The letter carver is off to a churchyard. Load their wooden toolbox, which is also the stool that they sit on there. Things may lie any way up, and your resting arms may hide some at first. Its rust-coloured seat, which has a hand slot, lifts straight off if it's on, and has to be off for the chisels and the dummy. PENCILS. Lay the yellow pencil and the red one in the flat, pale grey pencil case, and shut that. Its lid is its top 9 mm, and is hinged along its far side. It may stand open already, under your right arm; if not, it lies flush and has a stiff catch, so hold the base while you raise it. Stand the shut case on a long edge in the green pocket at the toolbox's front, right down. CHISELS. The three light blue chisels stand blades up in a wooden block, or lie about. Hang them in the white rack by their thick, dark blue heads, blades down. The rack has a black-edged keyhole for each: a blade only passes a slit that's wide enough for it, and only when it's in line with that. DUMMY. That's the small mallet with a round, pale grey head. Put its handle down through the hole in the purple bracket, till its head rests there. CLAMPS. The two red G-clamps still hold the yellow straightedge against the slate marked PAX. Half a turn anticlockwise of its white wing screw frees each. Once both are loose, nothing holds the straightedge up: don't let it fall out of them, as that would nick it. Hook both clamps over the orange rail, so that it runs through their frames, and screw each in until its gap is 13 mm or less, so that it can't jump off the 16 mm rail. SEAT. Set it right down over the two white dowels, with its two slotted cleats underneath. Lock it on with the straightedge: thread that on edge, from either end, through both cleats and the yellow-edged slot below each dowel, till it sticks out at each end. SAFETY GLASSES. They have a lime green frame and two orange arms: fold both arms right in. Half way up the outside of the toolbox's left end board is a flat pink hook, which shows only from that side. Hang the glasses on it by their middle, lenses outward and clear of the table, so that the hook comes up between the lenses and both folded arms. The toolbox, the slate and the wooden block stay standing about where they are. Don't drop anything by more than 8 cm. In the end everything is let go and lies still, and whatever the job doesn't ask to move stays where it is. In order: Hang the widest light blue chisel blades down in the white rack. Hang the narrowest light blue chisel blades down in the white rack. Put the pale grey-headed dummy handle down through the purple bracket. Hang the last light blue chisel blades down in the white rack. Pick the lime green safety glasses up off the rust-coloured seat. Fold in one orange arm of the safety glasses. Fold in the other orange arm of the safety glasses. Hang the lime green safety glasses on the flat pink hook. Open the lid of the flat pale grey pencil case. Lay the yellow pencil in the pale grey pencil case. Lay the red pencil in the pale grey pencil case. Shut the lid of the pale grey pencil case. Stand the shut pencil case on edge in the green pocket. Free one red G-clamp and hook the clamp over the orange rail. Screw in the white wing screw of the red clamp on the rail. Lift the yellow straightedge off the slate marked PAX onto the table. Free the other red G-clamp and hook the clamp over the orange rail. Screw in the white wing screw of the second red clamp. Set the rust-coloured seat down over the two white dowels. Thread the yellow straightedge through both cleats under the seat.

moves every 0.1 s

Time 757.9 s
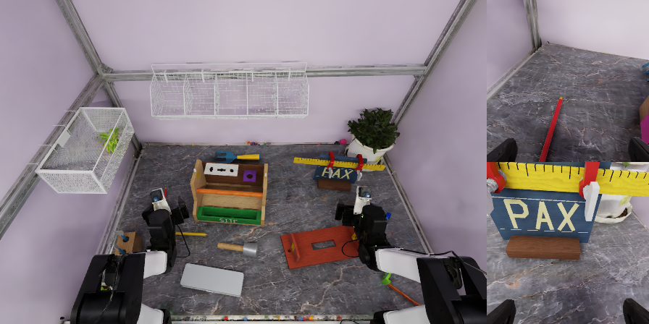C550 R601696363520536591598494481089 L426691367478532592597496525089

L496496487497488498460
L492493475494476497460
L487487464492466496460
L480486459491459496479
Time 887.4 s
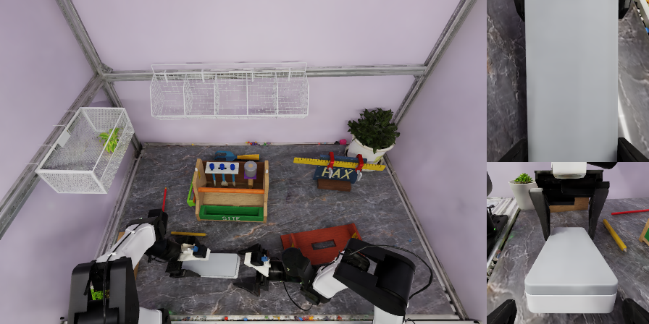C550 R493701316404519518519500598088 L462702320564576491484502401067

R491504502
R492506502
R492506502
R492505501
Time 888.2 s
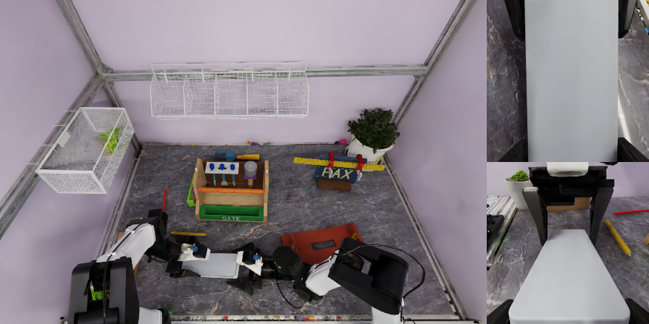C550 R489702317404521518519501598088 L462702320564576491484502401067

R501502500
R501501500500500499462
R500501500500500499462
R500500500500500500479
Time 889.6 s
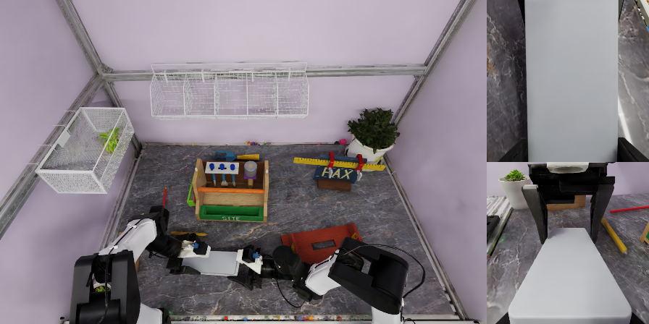C550 R489702319405522521522502597067 L462701323564576488481501402067

R502502499505497499490 L498495494480505503490
R502504494507495498490 L498495487476504504490
R502504491509492498490 L497494482472504505490
R501503491508493498490 L497495483478502504490
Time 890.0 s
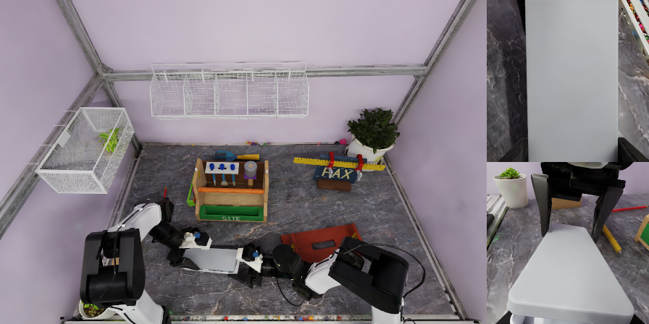C550 R489702319405522522522499598067 L462701324561574472474485405067

R501502493506495499490 L498497485485501503490
R502502495504496500490 L499498487491500503490
R502501496 L500499490493499502490
R502501497 L500499491494499502490
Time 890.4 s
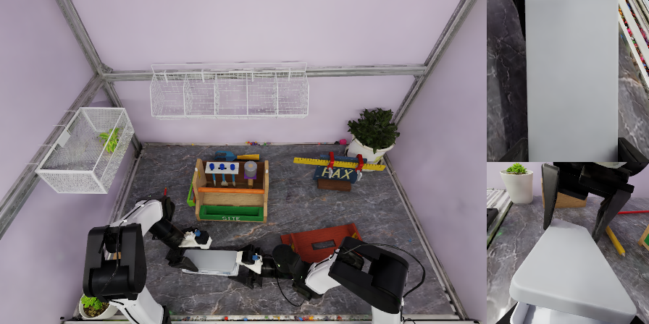C550 R489702319404522519519494598067 L462701323560573467474479406067

R501501497 L500500492495500502490
R501501498 L500500493496500501490
L500500495497500501490
L500500496
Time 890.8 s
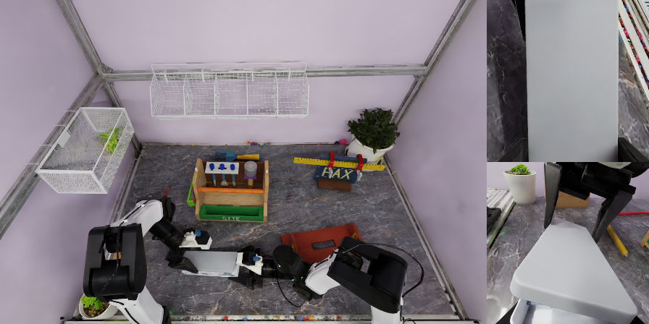C550 R489702318404522518517494598067 L462700322559573465475476406067

L500500496
L500500497
L500501497
L500501498
L500501498
L500501498
L500501498
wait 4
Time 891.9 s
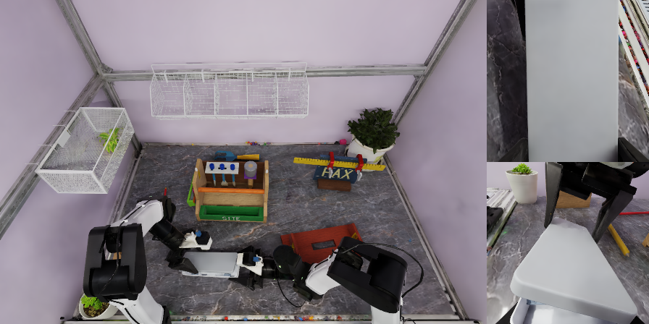C550 R489703317404522517517494598067 L462701321559573465475475406067

L500500499500500500523
L500500499500500500523
L500500500500500500518
L499500503
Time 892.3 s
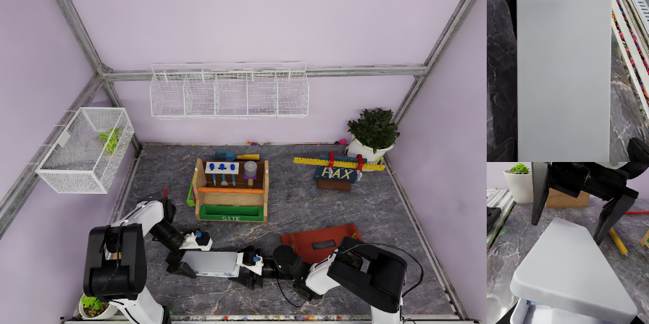C550 R489703318404522518518494598067 L462701320559572463475473407088

L499500504
L499500504
L497498503512497505500
L496495501522494510500
L494492501532492514500
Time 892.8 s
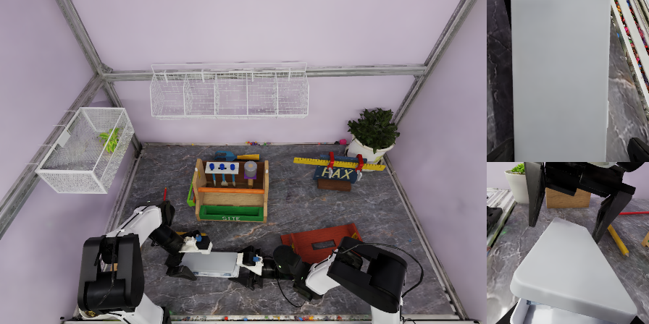C550 R489702317404522517517494598067 L462700318556578473479482404088

L493490504536491515500
R501500502 L494497509535488510500
L496504515536485505500
L497505519531487501500
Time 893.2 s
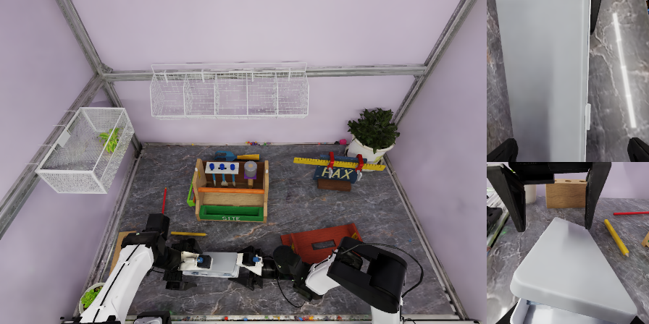C550 R489703317404522518517494598067 L460698314550586506489513402088

L498501524527489499500
L498496526519493499500
L499496522513495499500
L499495518510497499500
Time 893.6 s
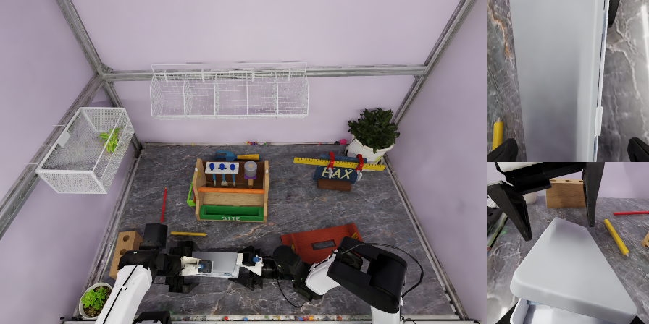C550 R489703317404522518517494598067 L460698317549584520495526404088

L499495514508498499500
L499495512507499499500
L500495512507499499500
L500495510506499499500
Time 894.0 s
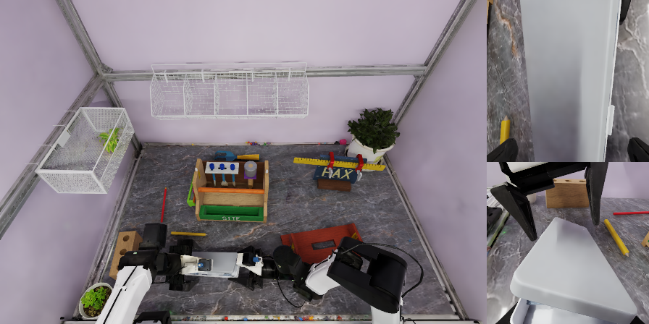C550 R489703317404522518517494598067 L460698318549584524495530405088

L500496507504499499500
L501498504
hold
hold
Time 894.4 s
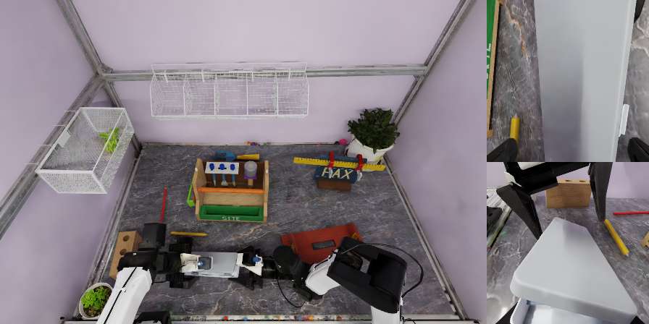C550 R489703317404522518517494598067 L460697320549583527497533406088

hold
L501500498
hold
hold
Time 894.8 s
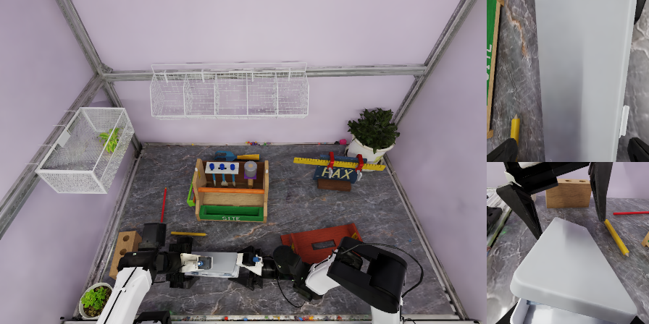C550 R489703317404522518517494598067 L460697320550582527497533406088

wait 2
L500499502501500500500
L500497505
L499494510
L499491514
L497484522500501501500
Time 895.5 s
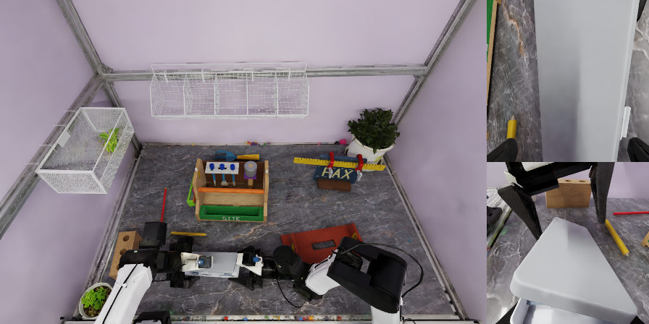C550 R489703317404522518517494598067 L460697321550583525497531405088

L496477527498502501500
L497477532495503502500
L498481530493504502500
L499485525495504502500
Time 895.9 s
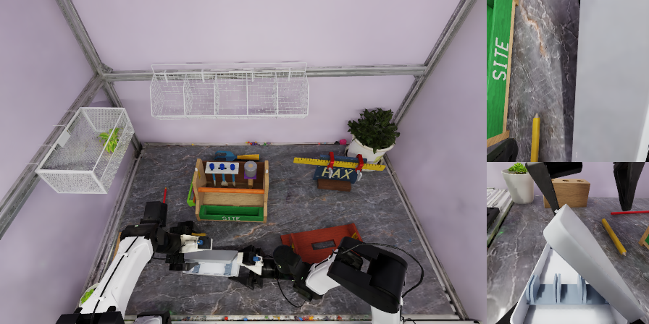C550 R490703318404522519519494598067 L460692331550584519496524403088

L500491520494505503500
L501495515493505503500
L502497514492505503500
L500498511493504503500
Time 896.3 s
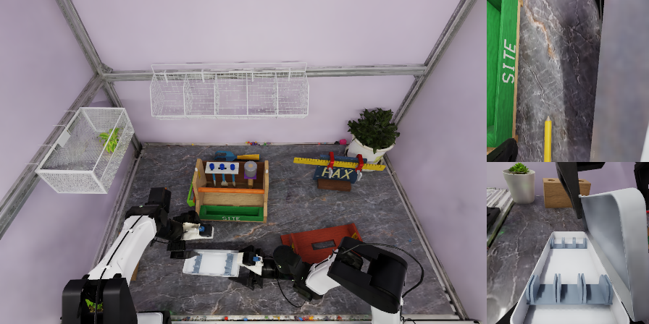C550 R490703318404522519518494598067 L461691336551586510492516402088

L500498509495504503500
L499499507496504504500
L500499508496504504500
L499500509495504504500
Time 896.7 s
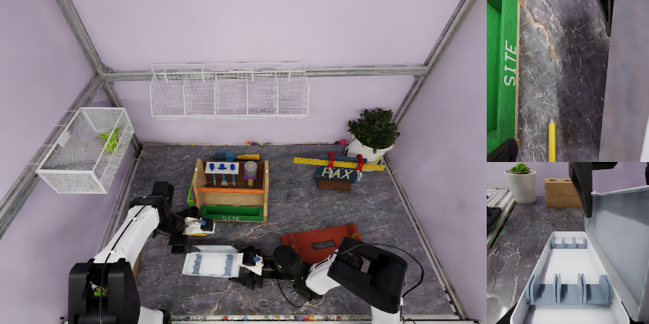C550 R489703318404522518517494598067 L462691339551586505490511401088

L499500508495504504500
L498501505497503504500
L498500501498503504500
L497500500499502504500
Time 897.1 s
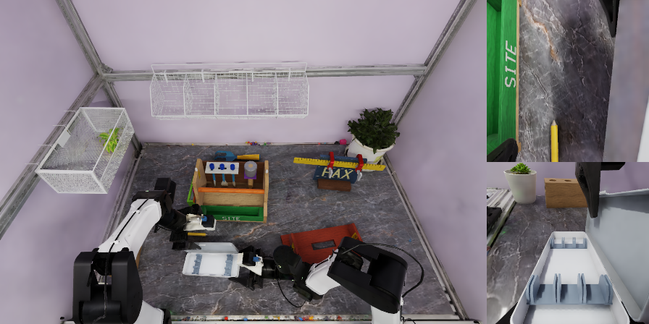C550 R489703318404522518517494598067 L462691340550586501489508401088

L497499501500502504500
L497500502500502504500
L497500502500502503500
L498501501
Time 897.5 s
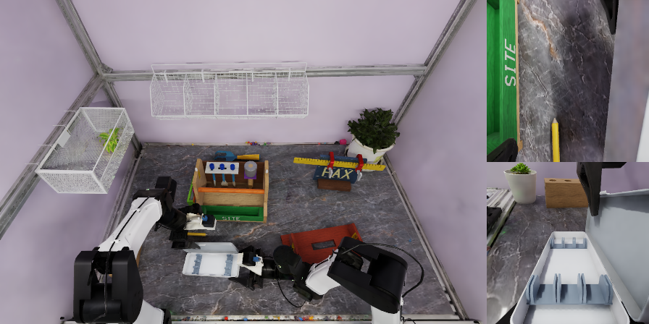C550 R489703318404522518517494598067 L462691341548588500487508401088

hold
hold
hold
hold
hold
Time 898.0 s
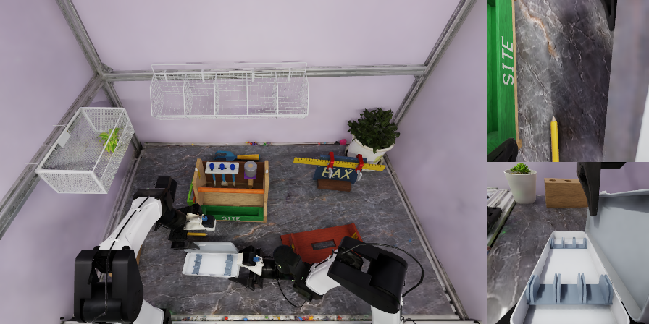C550 R489703318404522518517494598067 L461691341547588500487507401088

L497489504501500500460
L493480507501499500460
L480475510499498505460
L467477508497497510476
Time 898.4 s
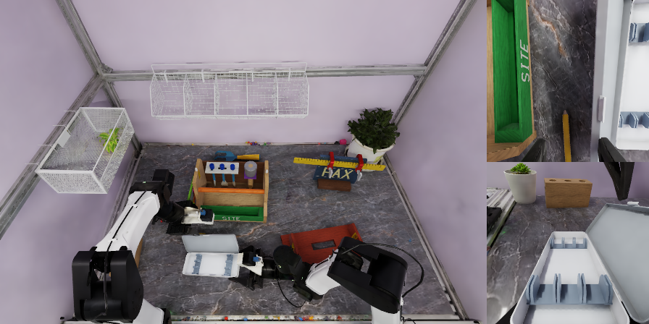C550 R489703318404522518517494598067 L459685345546589503487510401035

L453495510492495519485
L446511512490495525500
L453528511489495525500
L459537509491496523500
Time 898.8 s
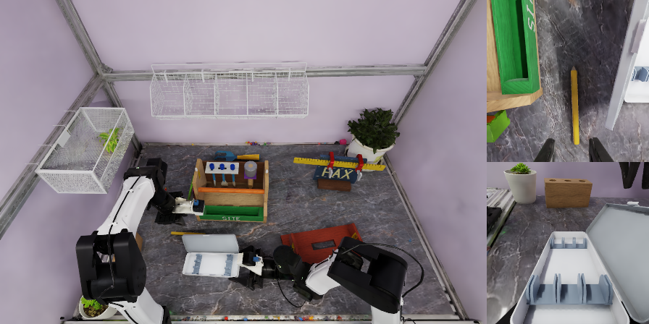C550 R489703318404522518517494598067 L447687351526596498489501401026

L475540503494497516500
L486541502498497510500
L494536499499497506500
L497529500500497503500
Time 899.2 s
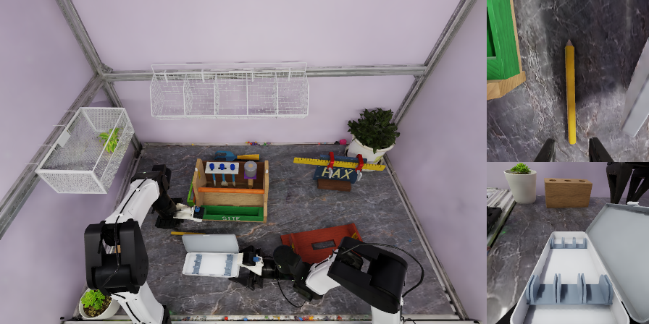C550 R489703318404522518517494598067 L442698351516598494490496401026

L499518503501498502500
L499511502
L499508499
L499507496
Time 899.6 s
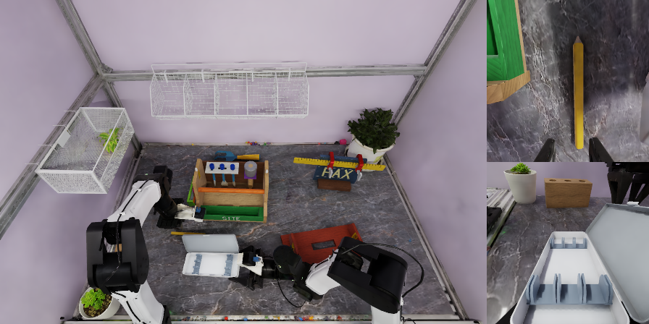C550 R489703318404522518517494598067 L442700353515599497490498400026

L500507495
L500507495498498500500
L500505496
L500503498
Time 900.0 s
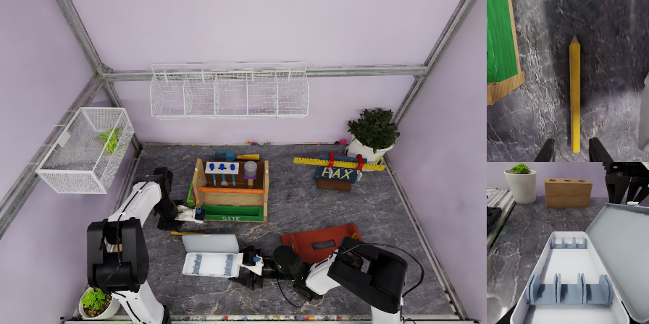C550 R489703318404522518517494598067 L442701352515599495491497400026

L500502499
hold
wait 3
L495506498498499498500
L490513497496499496500
